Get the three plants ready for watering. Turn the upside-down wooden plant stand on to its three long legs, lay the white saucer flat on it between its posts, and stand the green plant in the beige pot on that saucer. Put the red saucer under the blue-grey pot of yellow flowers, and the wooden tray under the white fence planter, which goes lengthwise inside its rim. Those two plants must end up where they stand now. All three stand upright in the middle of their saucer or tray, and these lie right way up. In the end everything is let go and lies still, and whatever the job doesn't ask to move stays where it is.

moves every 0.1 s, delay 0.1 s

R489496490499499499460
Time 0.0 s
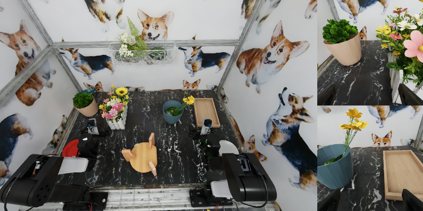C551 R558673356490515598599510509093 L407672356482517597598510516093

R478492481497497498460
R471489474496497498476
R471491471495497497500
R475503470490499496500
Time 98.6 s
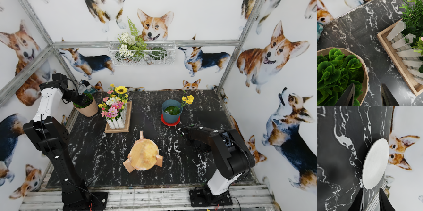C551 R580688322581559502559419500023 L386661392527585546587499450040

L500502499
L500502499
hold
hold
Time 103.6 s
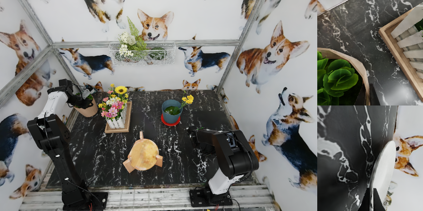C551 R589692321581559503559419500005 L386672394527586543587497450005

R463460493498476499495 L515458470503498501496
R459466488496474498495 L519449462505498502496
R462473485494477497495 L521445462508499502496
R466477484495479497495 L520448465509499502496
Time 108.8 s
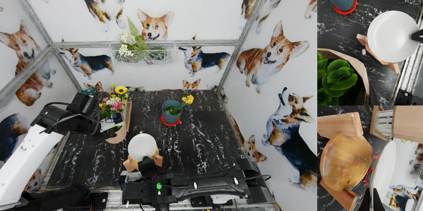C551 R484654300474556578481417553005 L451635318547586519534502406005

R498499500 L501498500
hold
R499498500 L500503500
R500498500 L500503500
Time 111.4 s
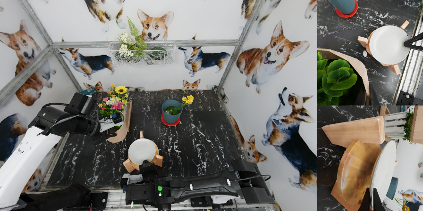C551 R483665299470558576486419556005 L451634318549585520533503406005

R502517503
R502515502
R502513502
R503511502
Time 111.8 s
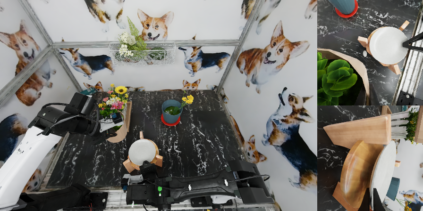C551 R483668299470558576486419556005 L451634318549585520533503406005

R503510502
R503510502
R504509502
R504510502
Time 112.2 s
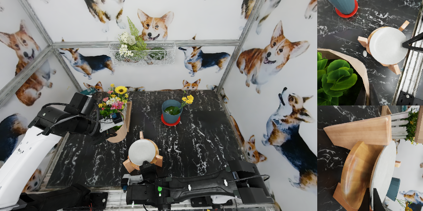C551 R483668299469557576487419556005 L451634318549585520533503406005

R503508502
R501505502
hold
hold
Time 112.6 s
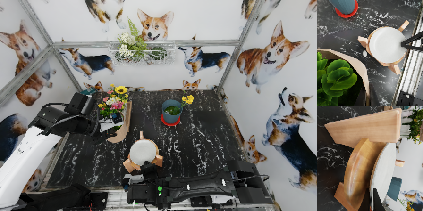C551 R484671299470558576486419557005 L451634318549585520533503406005

hold
hold
hold
R501500500500500500514
R501500500500500500511
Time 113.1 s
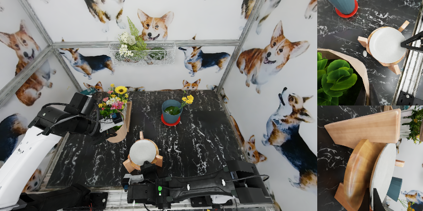C551 R484671299470558576487419557005 L451634318549585520533503406005

R501499500500500500509
hold
hold
hold
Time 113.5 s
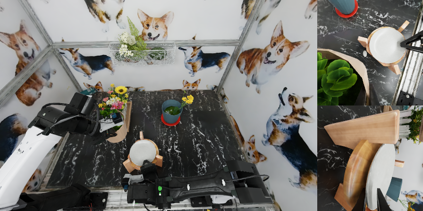C551 R483671299470558576487419557016 L451634318549585520533503406005

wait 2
R505496488 L510494492500505501496
R509492477 L520489485500510501496
R518486471497502503500 L526485479500513501496
R524479470493505508500 L524484477500513502496
R533474485490509513500 L520487477499512503496
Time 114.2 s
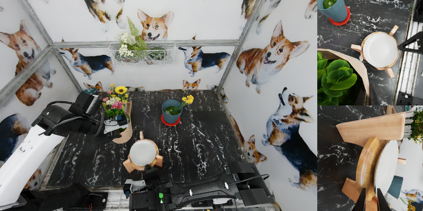C551 R487670293469559575487420558016 L459631314551584515522504403005

R539474496487511516500 L518490478499511504496
R531484500490509511500 L509495485499507504496
R533493503488508509500 L508498486500506504496
R536499507487509506500 L509499486500507504496
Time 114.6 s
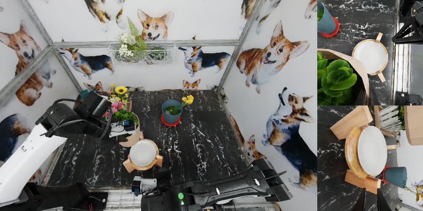C551 R495660291464559573507424565016 L466627308553585508509504400005

R530502506489507504500 L507499489500505503496
R530497507488507507500 L509499489500506503496
R531498509487508508500 L509500489501506503496
R526501507489506505500 L507500491501505503496
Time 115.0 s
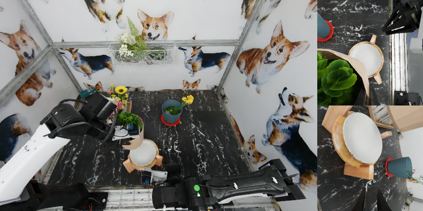C551 R504657294465562570520431570016 L470627305552585504502503400005

R526499509488507506500 L507501491501505502496
R526501512487507507500 L507502492501505502496
R520504510489505505500 L505501494502504502496
R519502512490505506500 L506504494502505502496
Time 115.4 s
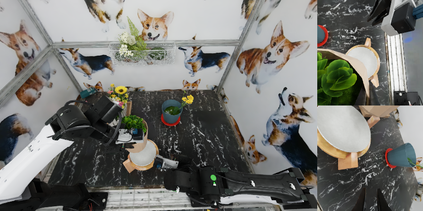C551 R516654302467564569540443572016 L474628301551586499494503400005

R516503515489504507500 L506506496502506502496
R512505513491503505500 L504506498502504502496
R510502515491503508500 L504509498502505502496
R506498516491501510500 L505511498502506502496
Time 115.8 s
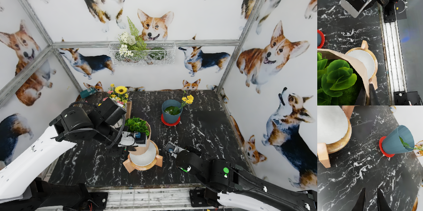C551 R525654308472567569554452569016 L476628299551586497490503401005

R504497515493502509500 L503509498502505502496
R501495514494500510500 L503508498502505502496
R496493512495498511500 L503507498502505501496
R502491517496501512500 L503507498502505502496
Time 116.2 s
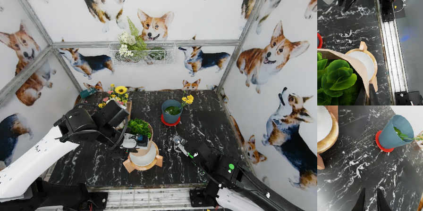C551 R532654314475570567565461565016 L477630298550586495486503401005

R495490511498498510500 L502506499501504502496
R491489509499496509500 L501505499501503501496
R490488508500495509500 L500504500
R493488511500498508500 L500504499
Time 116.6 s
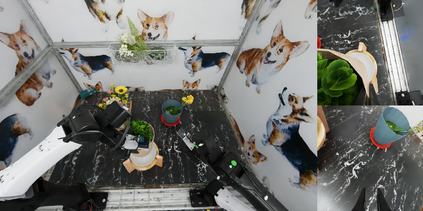C551 R536654318475571566572468561016 L478632298550587494483503401005

R493487511501498508500 L500503499
R491486510501497507500 L500503498
R492486510501497507500 L499502498
R492485510502497507500 L499503498
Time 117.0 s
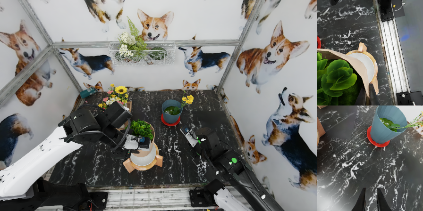C551 R538654321476572566576472558016 L479632298550587494483503402005

R492486510502497507500 L499503498501502501496
R491487508502496506500 L499502498
R489487506502495505500 L498501499
R488487504503494504500
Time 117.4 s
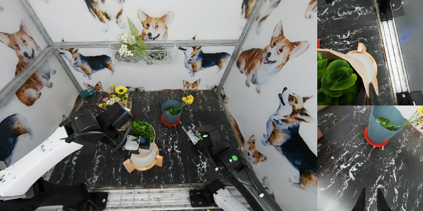C551 R539654322476572565579475556016 L479633297549587494482503402005

R488486504503494504500
R489487504503495504500
R489487504503495504500
R491490504503496503500
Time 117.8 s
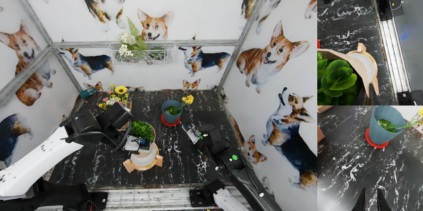C551 R538653323474571565578476558016 L479633297549587494481504402005

R494494502502497502500
R496497501
R498499500
hold
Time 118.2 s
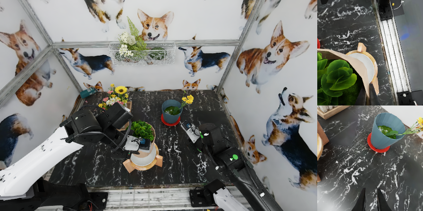C551 R536651323470569566577477559016 L479633297549587494481504402005

hold
hold
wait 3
R501500500500500500534 L500511498
R501500500500500500534 L501520496500501501496
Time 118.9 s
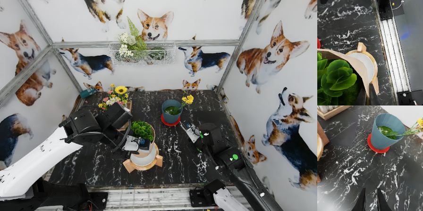C551 R536651323470569566577477560024 L478633297549587494481504402004

R501500500500500500517 L502520497
L506516501
L508511505503500497496
L507510505503500497496
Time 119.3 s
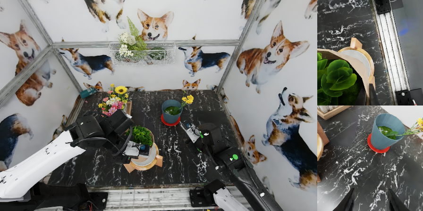C551 R536651323470569566577477560050 L477641295546589492480501402004

L507508504503500497496
L507505504502500497496
L506504504502500497496
L506504504502500497496
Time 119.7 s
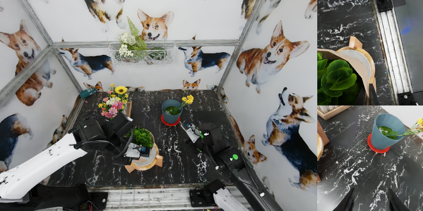C551 R536651323470569566577477560050 L477644295546589492480502402004

L505505503502500497496
L505506503502500497496
L505503503502500497496
L504502502
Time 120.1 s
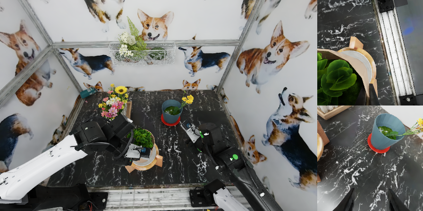C551 R536651323469569566577477560050 L477646296547588494480504402004

L504501502
L503501501
L503501501
L503501501
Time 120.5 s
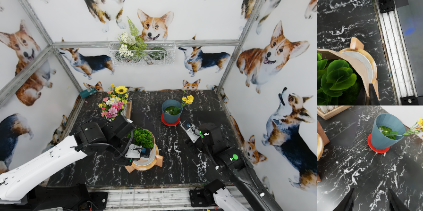C551 R536651323469569566577477560050 L478646296548588494480505402004

L502500501
L502500501
hold
hold
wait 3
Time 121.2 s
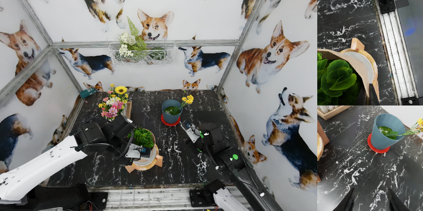C551 R536651323469569566577477560050 L478646296549587495480505402004

L501501500499500501536
L501501500499500501536
L500501500499500501525
hold
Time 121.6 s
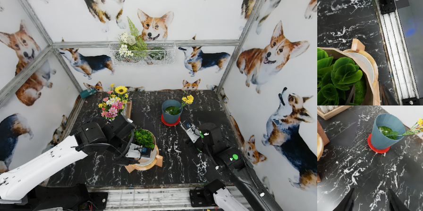C551 R536651323469569566577477560050 L479646297549587495480506402039

hold
hold
hold
L498500498
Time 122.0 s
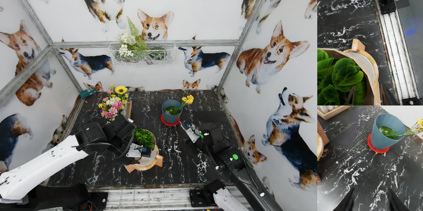C551 R536651323469569566577477560050 L479646297549587495480506402040

L498501498
L495489500
L493476501
L489466502500498500500
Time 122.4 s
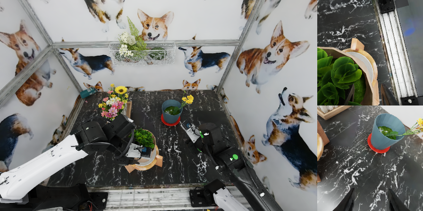C551 R536651323469569566577477560050 L478645296548588494479505402040

L485465501500497501500
L473476505501490505500
L464486511501485508500
L468497510501486508500
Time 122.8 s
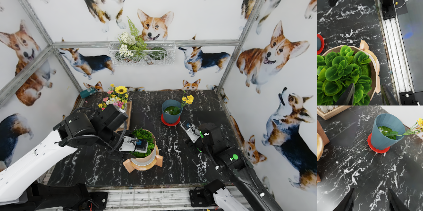C551 R536651323469569566577477560050 L475633299550587499484508402040

L464499514503484508500
L461498517505482507500
L467498515505485505500
L465499516506484506500
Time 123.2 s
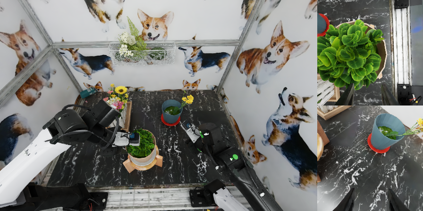C551 R536651323469569566577477560050 L466632303543590508499509400040

L463503518507484508500
L467504517506485508500
L464507518506485508500
L463509519506486508500
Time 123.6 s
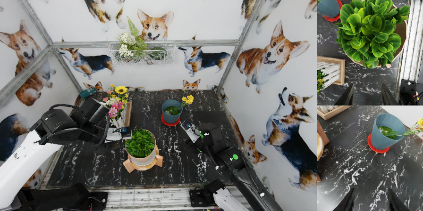C551 R536651323469569566577477560050 L457631308536591519513515402040

L461510521507485508500
L466508519507489507500
L473507517508492506500
L478506515507494505500
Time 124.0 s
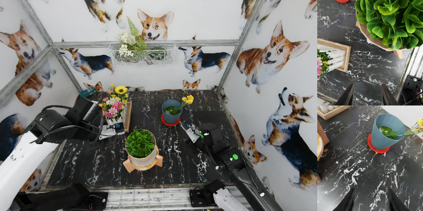C551 R536651323469569566577477560050 L446634314527593527525520405040

L482506513507496505500
L484504512506497504500
L486504511506497503500
L487503509505497503500
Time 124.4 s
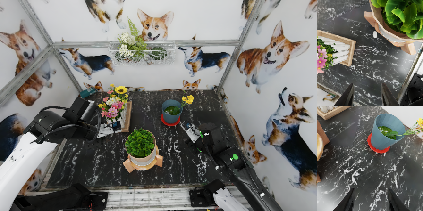C551 R536651323469569566577477560050 L441635317522592531529524407040

L488503508505498503500
L489503508505498503500
L489503508505498502500
L491502506504498502500
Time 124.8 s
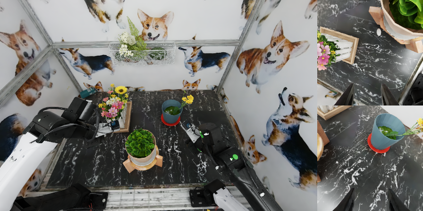C551 R536651323470569566577477560050 L439636318520592533530526408040

L493501505504498501500
L495501503503499501500
L496501503503499501500
L496501502503499501500
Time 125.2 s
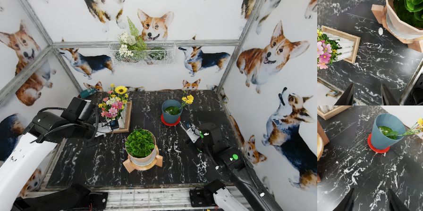C551 R536651323470569566577477560050 L438636319519592534531527409040

L496501502503499501500
L496501502
L497500502
L499500502
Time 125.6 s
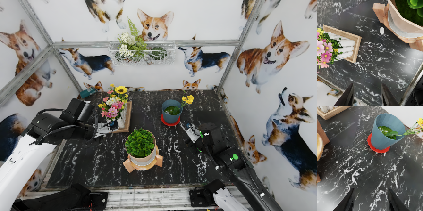C551 R536651323470569566577477560050 L437637319519591536531529410040

hold
hold
hold
hold
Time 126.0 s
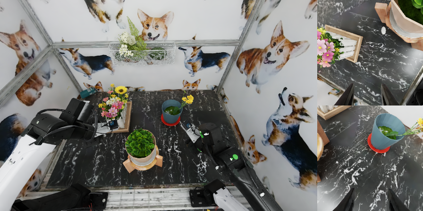C551 R536651323470569566577477560050 L437636320518591537532530410040

hold
hold
hold
hold
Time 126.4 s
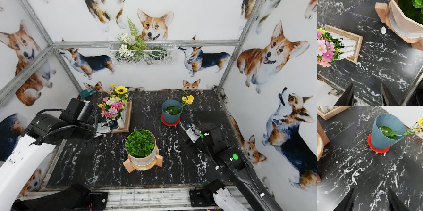C551 R536651323470569566577477560050 L437636320518591537532530410040

hold
hold
hold
hold
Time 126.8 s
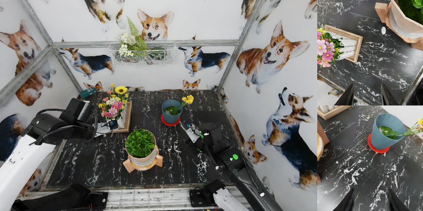C551 R536651323470569566577477560050 L437636320518591537532530410040

hold
hold
hold
hold
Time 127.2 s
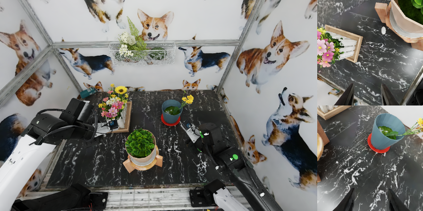C551 R536651323470569566577477560050 L437636320518591537532530410040

done
